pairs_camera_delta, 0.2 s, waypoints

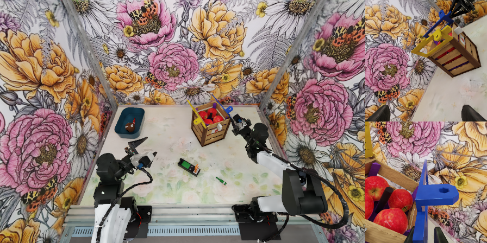R 271 -24 845, -41 -68 60, 78 -61 -16, 18. L -142 108 670, 68 -53 50, 46 85 27, 77. Camera 879, 1 -64 -77

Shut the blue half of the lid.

R: position x=-9 y=+11 z=-3 rotation rx=+8.0 ry=+12.2 rz=-8.1 grip=-1 | L: position x=+0 y=+0 z=-1 rotation rx=+0.1 ry=-0.2 rz=+0.0 grip=-1
